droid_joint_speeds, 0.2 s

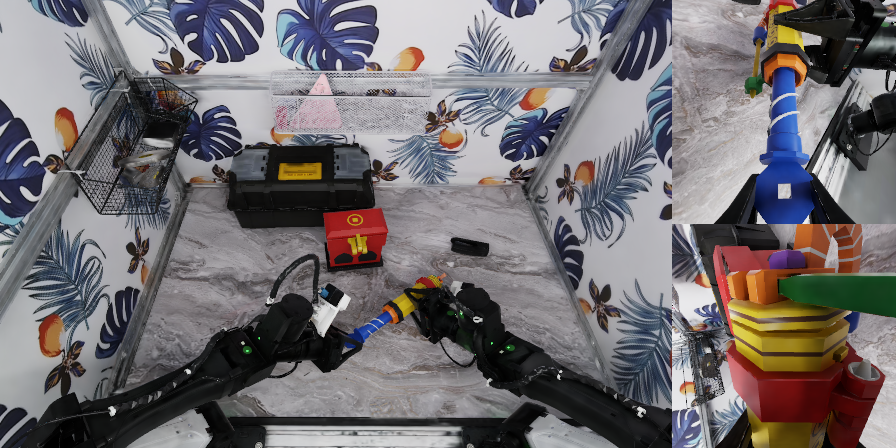R joints 34 58 21 10 -5 93, 264 -106 152, 69 57 -44, -40 -20 -89, 41. L joints -49 57 30 -8 20 -24, 163 29 164, 25 -80 -54, -65 -55 52, 35. Camera -122 54 900, 63 1 -78, 1 -100 0

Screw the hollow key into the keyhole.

[0.00, 0.00, 0.00, 0.00, 0.00, 0.00, 1.00, 0.00, 0.13, 0.04, 0.08, 0.00, 0.00, 1.00]
